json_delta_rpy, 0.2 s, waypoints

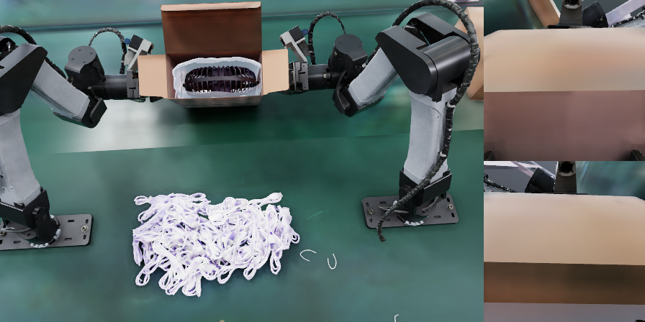R 289 -102 121, -1 100 -2, 54 -1 -84, 86. L 296 113 113, -3 -100 -3, -51 -1 86, 85. Camera -235 -30 809, 43 -1 -90, -6 -100 -2

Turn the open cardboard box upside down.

{"right": {"position": {"x": -28.1, "y": 8.3, "z": -5.5}, "rotation": {"roll": -1.5, "pitch": -11.0, "yaw": 2.1}}, "left": {"position": {"x": -32.1, "y": -9.2, "z": 0.2}, "rotation": {"roll": 0.8, "pitch": -13.0, "yaw": -3.5}}}
